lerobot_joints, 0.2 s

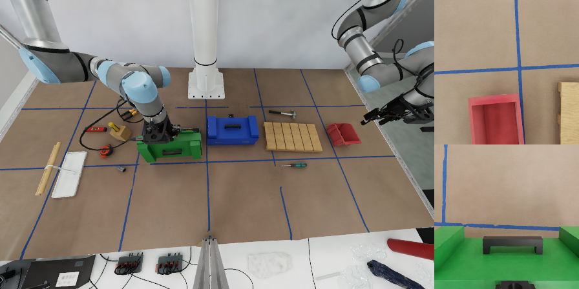R joints 48 -47 98 -107 120 50, 542 -177 209, -1 0 -100, 3 -100 0, 32. L joints -89 -91 -95 -90 -133 -2, 510 807 241, 3 4 -100, -6 -100 -4, 88. Camera 856 -3 807, -42 7 -91, 6 100 5
{"right_j1.pos": 47.6, "right_j2.pos": -47.4, "right_j3.pos": 98.0, "right_j4.pos": -107.1, "right_j5.pos": 120.0, "right_j6.pos": 50.2, "right_grip.pos": 36, "left_j1.pos": -88.8, "left_j2.pos": -91.2, "left_j3.pos": -95.1, "left_j4.pos": -89.5, "left_j5.pos": -133.2, "left_j6.pos": -2.2, "left_grip.pos": 100}

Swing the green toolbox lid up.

{"right_j1.pos": 50.3, "right_j2.pos": -43.3, "right_j3.pos": 88.5, "right_j4.pos": -102.9, "right_j5.pos": 121.4, "right_j6.pos": 47.6, "right_grip.pos": 0, "left_j1.pos": -88.8, "left_j2.pos": -91.2, "left_j3.pos": -95.1, "left_j4.pos": -89.5, "left_j5.pos": -133.2, "left_j6.pos": -2.2, "left_grip.pos": 100}
